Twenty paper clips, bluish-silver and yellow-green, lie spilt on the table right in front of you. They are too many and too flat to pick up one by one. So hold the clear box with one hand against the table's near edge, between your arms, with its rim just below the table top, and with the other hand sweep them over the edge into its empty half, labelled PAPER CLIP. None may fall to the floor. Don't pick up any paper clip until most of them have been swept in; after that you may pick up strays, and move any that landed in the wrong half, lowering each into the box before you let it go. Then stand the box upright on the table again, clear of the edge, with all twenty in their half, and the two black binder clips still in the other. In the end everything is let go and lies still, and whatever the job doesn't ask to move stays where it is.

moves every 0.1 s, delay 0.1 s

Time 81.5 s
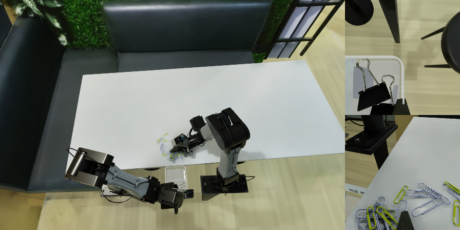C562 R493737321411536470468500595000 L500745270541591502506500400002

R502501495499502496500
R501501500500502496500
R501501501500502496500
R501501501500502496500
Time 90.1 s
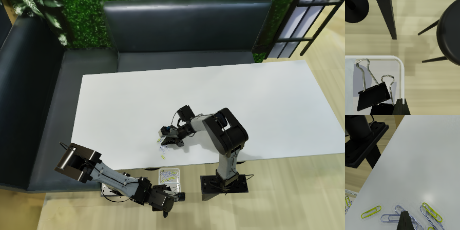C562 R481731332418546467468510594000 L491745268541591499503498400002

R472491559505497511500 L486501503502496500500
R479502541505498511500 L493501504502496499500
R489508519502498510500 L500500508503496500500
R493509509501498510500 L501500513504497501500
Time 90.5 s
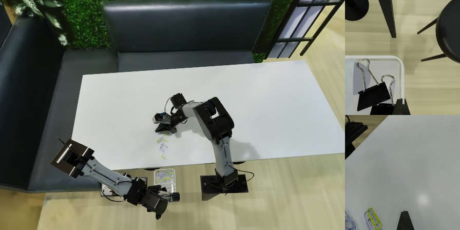C562 R474734348417546467467508594000 L486744267542591499504497400002

R494501507502498510500 L501500511504498502500
R495500505501498509500 L501500508503499501500
R497500503500499507500 L501499504
R498500502500499506500 L501499503
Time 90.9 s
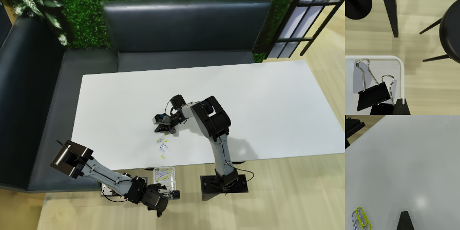C562 R473737349416543467466504594000 L487745269541591501506498400002

R500500502499499504500 L501499502
R500500502498499504500 L501499502
R500500502498499504500 L501499502
R500500502499499504500 L501499502
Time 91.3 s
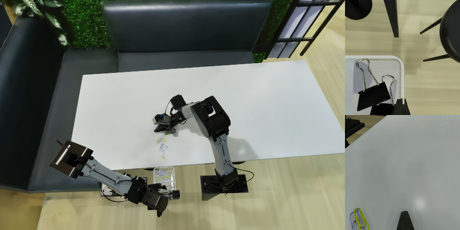C562 R472737349415542467465503594000 L486745269541591501506498400002

R500500503499499503500 L502499501
R500500503 L502498501
R499499504 L502498501
R499500504 L503497500
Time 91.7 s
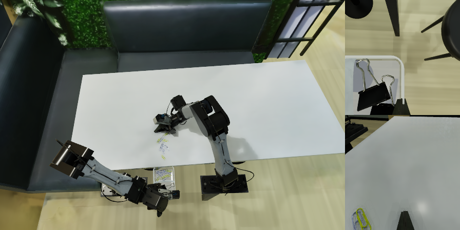C562 R472737349414538465464504593000 L486745270540592502506499400002

R499500504 L503497499
R500500504 L503497500
R500500503 L503497500
R500500503 L502498499
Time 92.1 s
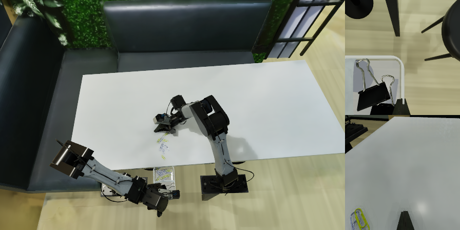C562 R472737349414538465464504593000 L486745270540591502506500400002

R500500502 L502499499
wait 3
R501500496
R500499491
R501499481
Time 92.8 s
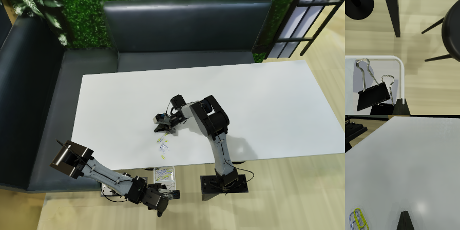C562 R472737349414538466464503593000 L487745270541591503506500400002

R503499470
R505499464497501498500
R503500460496500497500
R503500458495500497500
